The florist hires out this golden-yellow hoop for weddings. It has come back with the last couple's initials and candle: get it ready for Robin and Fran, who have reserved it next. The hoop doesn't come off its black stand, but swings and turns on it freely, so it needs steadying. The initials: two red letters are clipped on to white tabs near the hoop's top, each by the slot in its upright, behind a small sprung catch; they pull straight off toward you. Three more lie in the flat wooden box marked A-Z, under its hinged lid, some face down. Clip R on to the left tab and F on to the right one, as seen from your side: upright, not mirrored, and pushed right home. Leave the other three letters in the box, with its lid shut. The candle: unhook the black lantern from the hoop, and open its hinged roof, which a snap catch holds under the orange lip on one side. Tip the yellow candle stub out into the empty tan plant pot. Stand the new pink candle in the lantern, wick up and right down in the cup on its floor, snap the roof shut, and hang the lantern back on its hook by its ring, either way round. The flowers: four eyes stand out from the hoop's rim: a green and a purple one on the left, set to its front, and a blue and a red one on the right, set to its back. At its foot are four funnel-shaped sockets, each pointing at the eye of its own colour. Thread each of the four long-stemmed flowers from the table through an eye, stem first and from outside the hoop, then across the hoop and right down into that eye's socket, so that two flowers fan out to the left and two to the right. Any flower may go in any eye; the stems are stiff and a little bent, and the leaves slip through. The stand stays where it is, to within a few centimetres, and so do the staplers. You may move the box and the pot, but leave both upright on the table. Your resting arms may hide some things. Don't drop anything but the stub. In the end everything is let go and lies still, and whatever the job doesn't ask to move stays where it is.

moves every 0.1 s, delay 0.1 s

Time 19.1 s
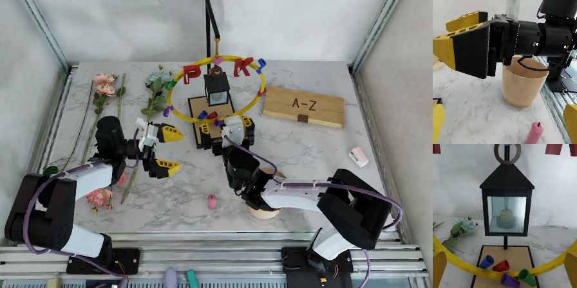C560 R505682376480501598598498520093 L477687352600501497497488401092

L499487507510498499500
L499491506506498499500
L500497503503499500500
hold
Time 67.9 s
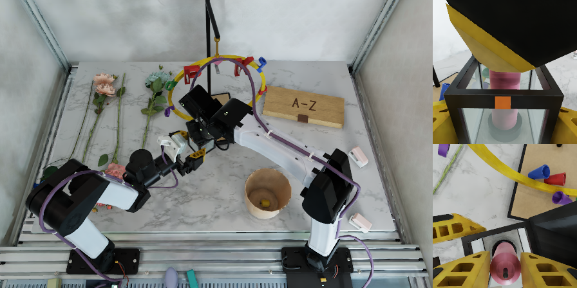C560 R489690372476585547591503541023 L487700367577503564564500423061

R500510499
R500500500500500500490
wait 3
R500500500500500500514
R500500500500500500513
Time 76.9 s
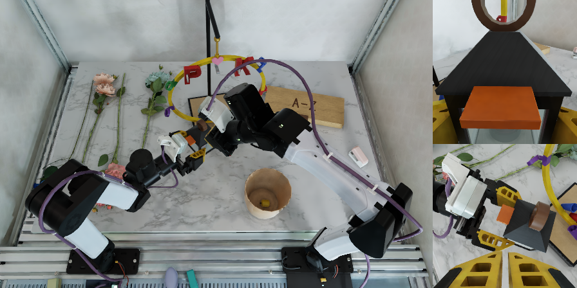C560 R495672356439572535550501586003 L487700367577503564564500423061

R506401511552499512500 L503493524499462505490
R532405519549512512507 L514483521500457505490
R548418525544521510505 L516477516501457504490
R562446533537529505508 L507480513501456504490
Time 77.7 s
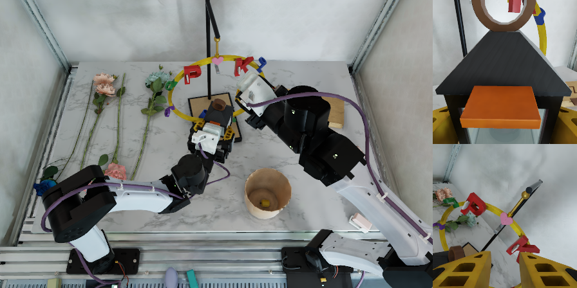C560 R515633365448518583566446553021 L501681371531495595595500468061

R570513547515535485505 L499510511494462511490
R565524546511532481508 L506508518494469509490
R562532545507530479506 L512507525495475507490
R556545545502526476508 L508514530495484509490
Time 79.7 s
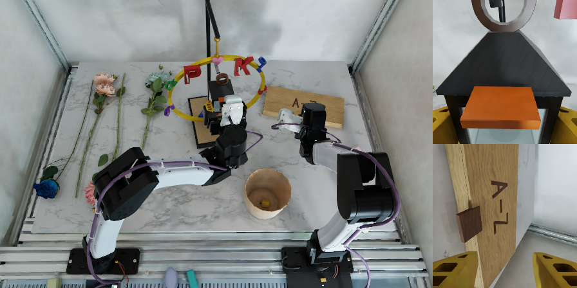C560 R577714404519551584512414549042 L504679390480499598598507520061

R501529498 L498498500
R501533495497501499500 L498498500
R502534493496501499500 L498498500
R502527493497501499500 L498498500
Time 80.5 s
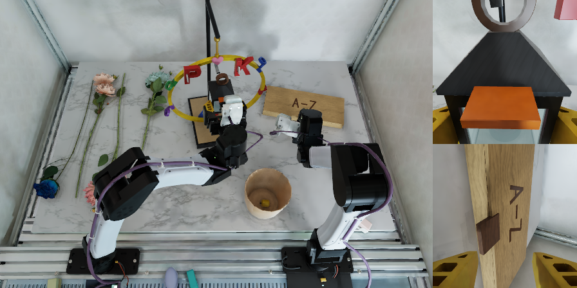C560 R577722404518550584511414549042 L504679390480499598598506520061

R502515494497501500500
R502514495497501500500 L499499500
R502508497
R501502499
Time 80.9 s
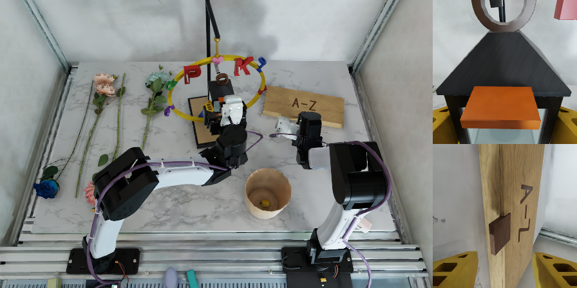C560 R577725403518552583511415551042 L504679390480499598598506520061

R501500500 L499499500
hold
hold
hold
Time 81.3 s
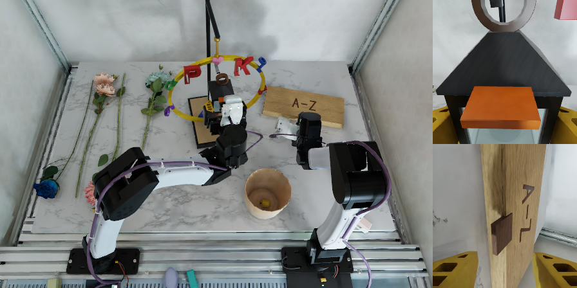C560 R577725403518552583511415551042 L504679390480499598598506520061

hold
L498499502
L496499505
L495499507
L495500508
L497500509
L499500510
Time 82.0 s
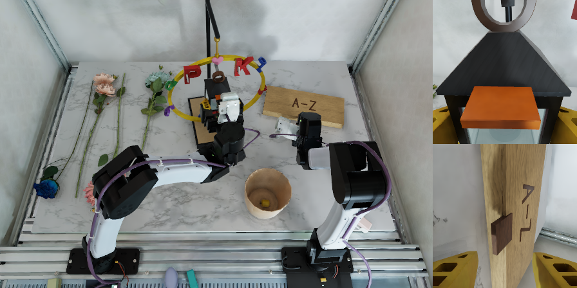C560 R577725403518552583511415551042 L501678392478499597597506522061

L501500512
L502501513500503500490
L503503514500503501490
L503504515500503501490
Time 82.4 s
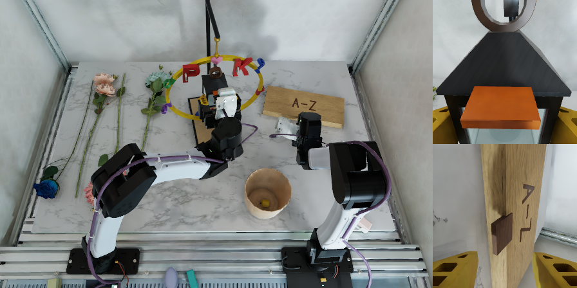C560 R577725403518552583511415551042 L500677395477498597597505523061

L503506515499503502490
L503505516499503502490
L504505512499503502490
L505505508499503501490
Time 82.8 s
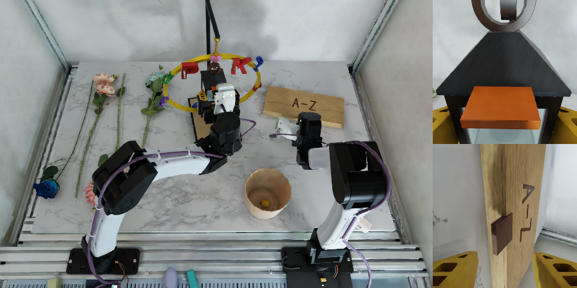C560 R577725403518552583512415551042 L499677399477498597597505523061

L506506504499503501490
L507508503499503501490
L507512502499503501490
L506513502499503501490
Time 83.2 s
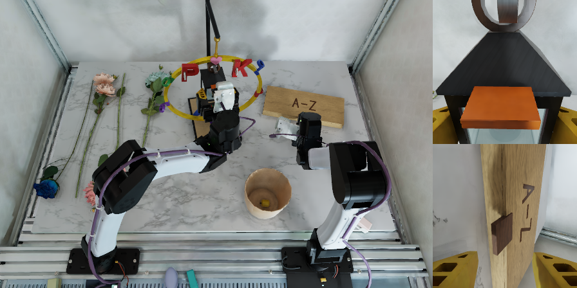C560 R577725403518552583512415551042 L499677400477498597597505523061

L506516502499503501490
L506518502499503501490
L506519502499503501490
L505517501499503501490
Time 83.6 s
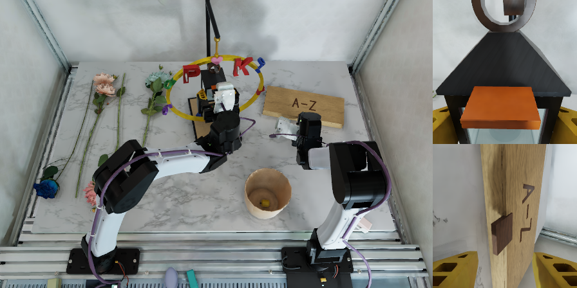C560 R577725403518552583512415551042 L499678400477498597597505523061

L505515501499503501490
L505514501499503501490
L504514501499503501490
L504514501499503502490
L505513501499503502490
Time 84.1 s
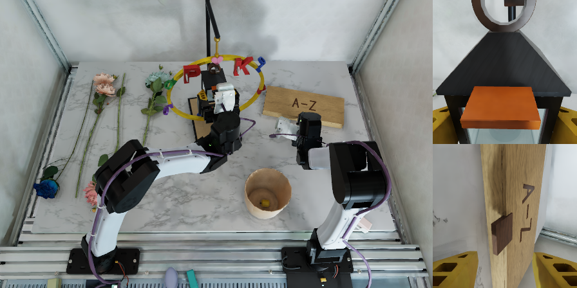C560 R577725403518552583512415551042 L499679400477498597597504523061

L504513500499502502490
L502511500
L501507499
L500504499
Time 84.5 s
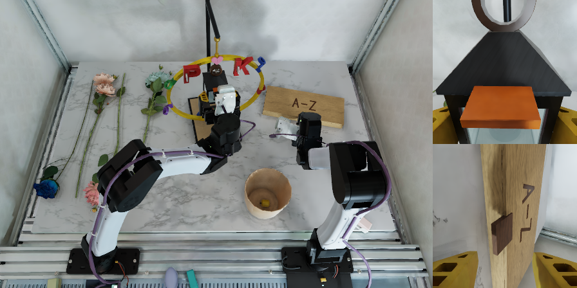C560 R577725403518552583512415551043 L500681400479498598598505521061

L500504499
L500504499
L500504500
L500504500
L500504500
L500503500
L500503500
L500503500
L500503500
L500503500
L500503500
L500503500
L500503500
L500503500
L500503500
R499503503501500500500 L500503500499500501527
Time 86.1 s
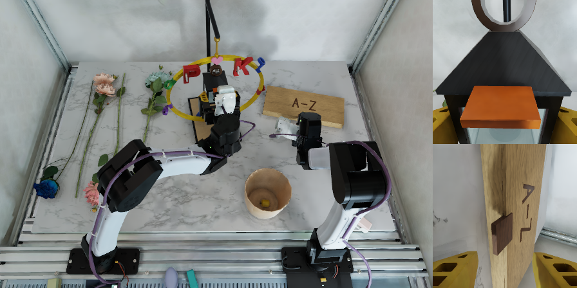C560 R577725403518552583512415551043 L500681400480498598598504520061

R498505506502500500500 L500503500499500501527
R497510507501499500500 L500502485500498501524
R496509508 L499496469501496498500
R495501509504499500500 L504491459502498498500
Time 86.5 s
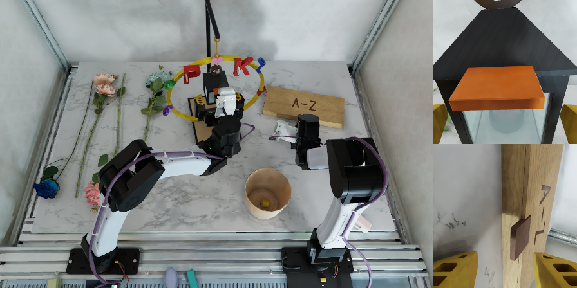C560 R577730403519555582512416553043 L500685399479500598597509521087

R496499507 L511482452504502496500
R497501510 L491471457504504497481
R497502515499498500500 L466462463504504498481
R498502520 L441451478506502497470
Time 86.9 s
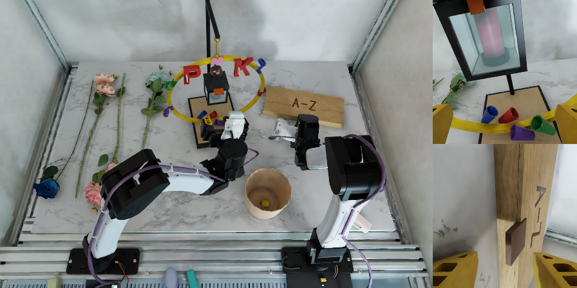C560 R577730405519552583512415551042 L502693385484504599596522515074

R500502521 L429446493508502495479
R501502521 L420454502509499496485
R502500522499498500500 L417464504508497498495
R499500516 L448469501508499496500
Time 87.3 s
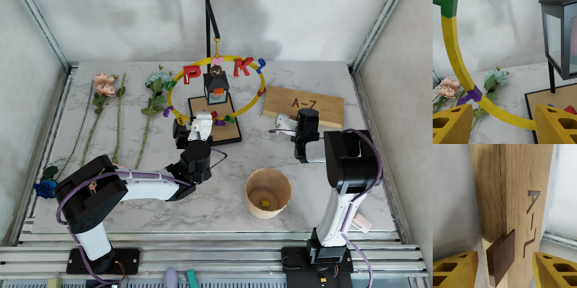C560 R578730411520552583512414550042 L477687382480503598594528518046

R497501510499497500500 L479469499508502494500
R495498504497497500500 L501470498509505492500
R495494502495496500500 L505472497508505492500
R495488503495496500500 L503472497508504492500
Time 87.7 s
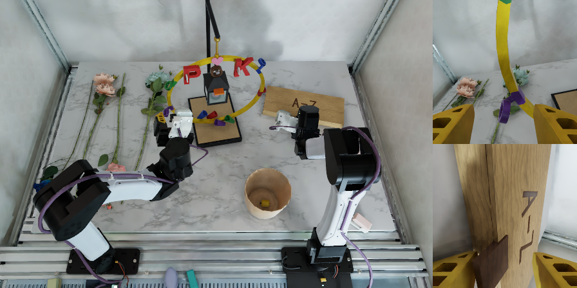C560 R579730413521552583513415551042 L467686383477502597593531521045

R496482502495496500500 L502472496508503491500
R496474505496496500500 L502475497508503492500
R497465508498496500500 L501481497506502494500
R497456514499496500500 L501491499503501497500
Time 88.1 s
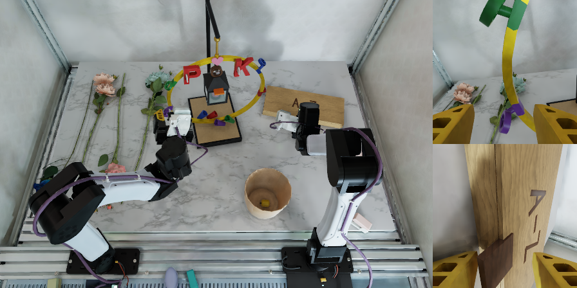C560 R579730412521558579513418556042 L467682383479499598594526521045

R497452517499496501500 L501498500
R499444526499496501500
R501437533501496501500
R502433542502496501500
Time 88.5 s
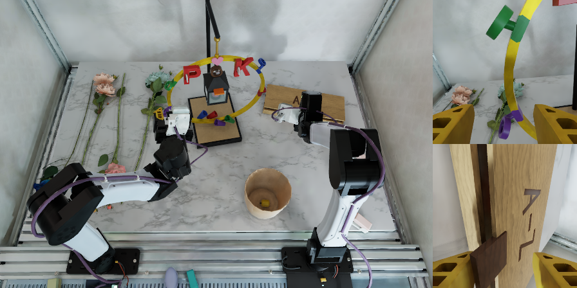C560 R580724416520565573514424564043 L467679383480497598595522520045

R503438545501496501500
R503454546498496501500
R504474544494495502500
R503489540492495502500
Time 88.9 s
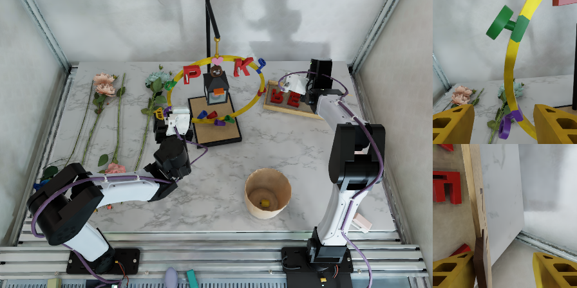C560 R583704432520562576515422560043 L467679383480497598595522520045

R503494538492495501500
R502498533492495501500
R501501529493495501500
R501498530497495501500
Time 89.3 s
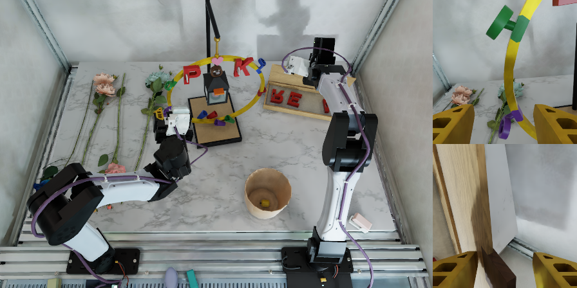C560 R586702445519567572517426565043 L467679383480497598595522520045

R501494533500496500500
R499494524501496500500
R496495512501495500500
R492484488499496500500
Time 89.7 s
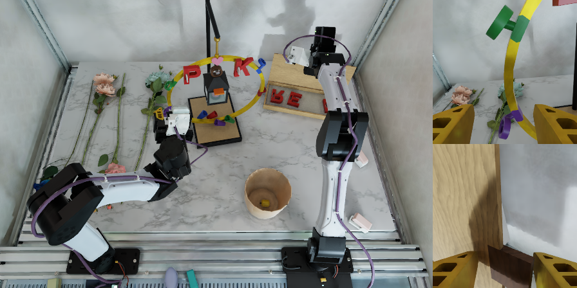C560 R588702455519567572517426565043 L467679383480497598595522520045

R489471475500496500500
R487459463501496500500
R484449456501496500500
R486452472504496500500
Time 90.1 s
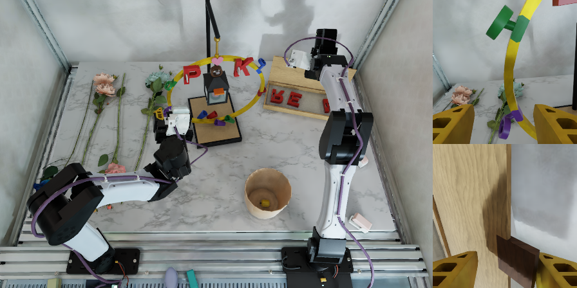C560 R588701448519570569517429568043 L467679383480497598595522520045

R489461486505496500500
R489475495504496500500
R489485496502496500500
R490486496502496500500
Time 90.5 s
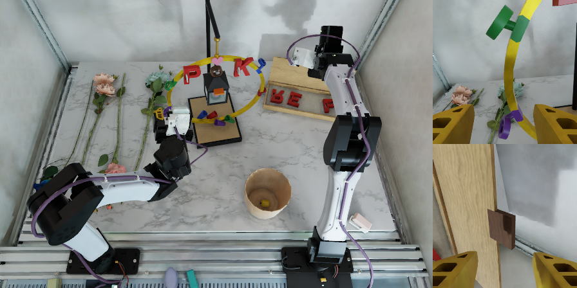C560 R588693443519568570517427566043 L467679383480497598595522520045

R490485497502496500500
R490484497502496500500
R491482498503497500500
R493485499503497500500
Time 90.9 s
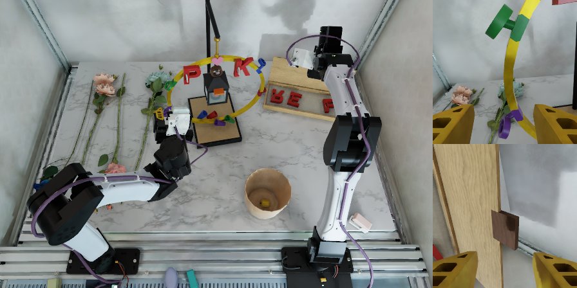C560 R587693443518569570516427567043 L467679383480497598595522520045

R496491500
hold
R500504501
R501505501
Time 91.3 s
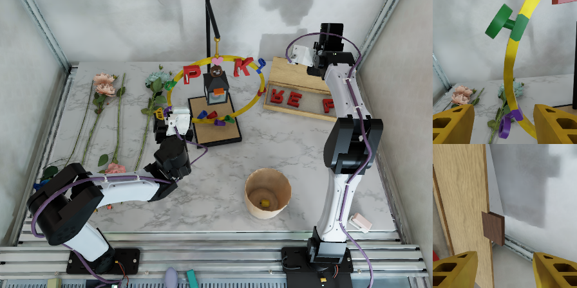C560 R585688442516567573515425565043 L467679383480497598595522520045

R501505501
R501504501
R501504501
R501504501
R501504501
R501504501
R501504501
R501503501
R501503501
R501502501
R501502501
R501502502
R496524473483499504495
R491546445467498509495
R489553431459499511491
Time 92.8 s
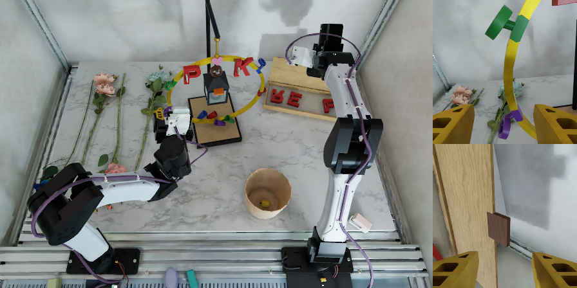C560 R585690441516568572515427566041 L467679383480497598595522520045

R489548429460500511493
R492542440465503510495
R494541450469504509500
R497544465474505507500
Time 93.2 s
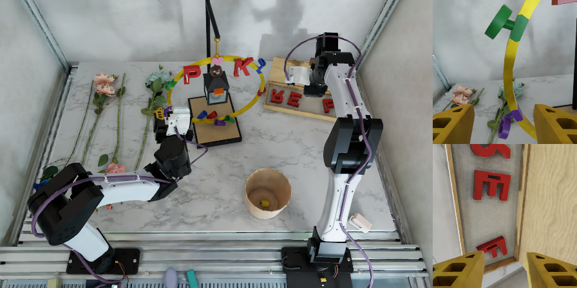C560 R581703424507590544517455588032 L467679383480497598595522520045

R500547474478504505500
R502543483482504504500
R503538490486504503500
R503523492490504502500
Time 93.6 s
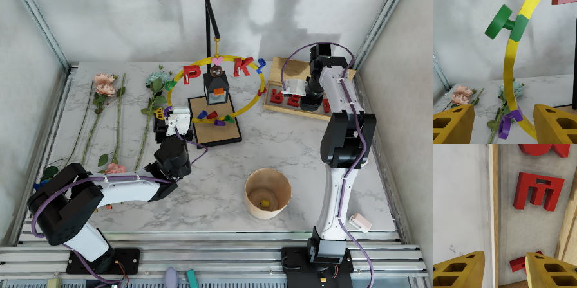C560 R579719418504597524519476595032 L467679383480497598595522520045

R503511493493504502500
R503501493495503502500
R503498493496503502500
R503500492495503502500
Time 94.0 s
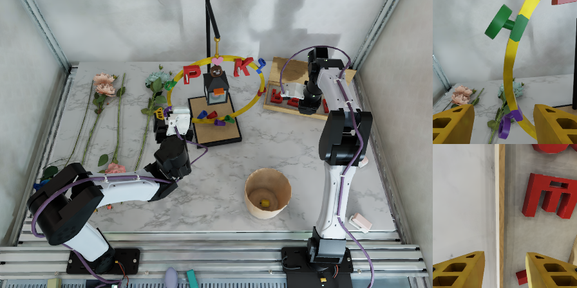C560 R580723418504598521520479596032 L467679383480497598595522520045

R503501491495503502500
R503502492495503501500
R501504492495502501500
R499504494497501501500
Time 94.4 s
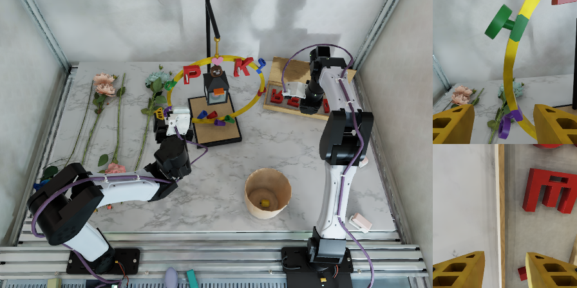C560 R580722417503598519522481596032 L467679383480497598595522520045

R499502496
hold
hold
hold
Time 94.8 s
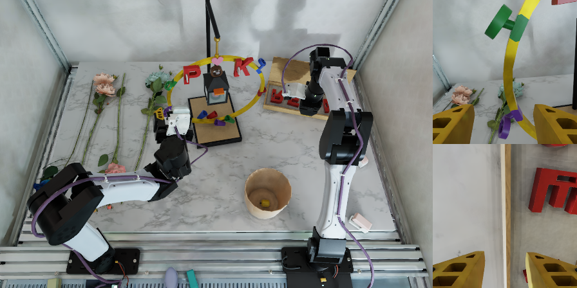C560 R580723416502599517523483596032 L467679383480497598595522520045

R499510500498500500500
R499519502496499500500
R498527504495499500500
R498531506495499500500
R498524506496499500500
R498516506
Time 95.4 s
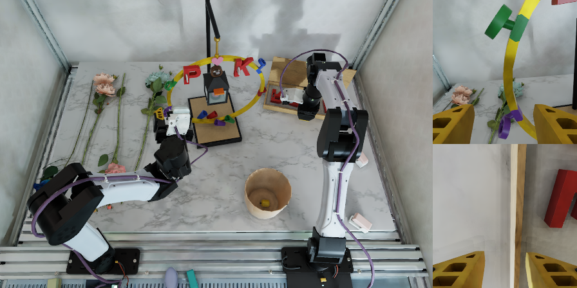C560 R580732416502599510523490597032 L467679383480497598595522520045

R498506506
R498501506
R497500505503498499500
R496500505505497499500
R498500495504495499500
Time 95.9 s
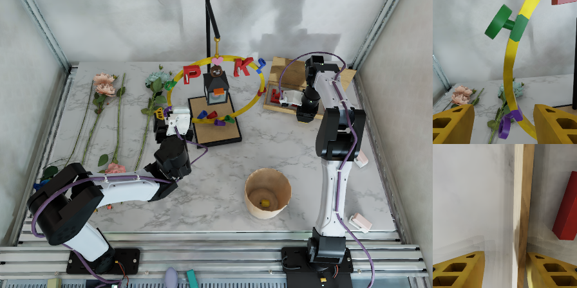C560 R580735416502600509523491597032 L467679383480497598595522520045

R501496486504493499500
R505495475501491499500
R509495466499490500500
R513495461497489500500
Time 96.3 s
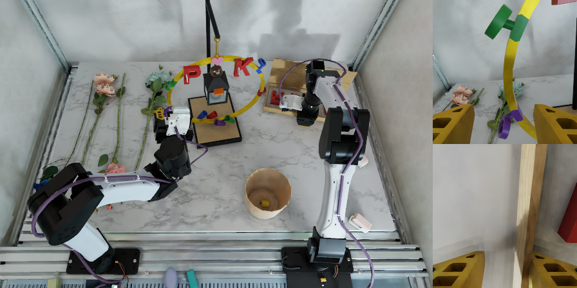C560 R580736412502599512520488597032 L467679383480497598595522520045

R515494460497489499500
R515495460497489499500
R514494461497488499500
R514494460497490499500
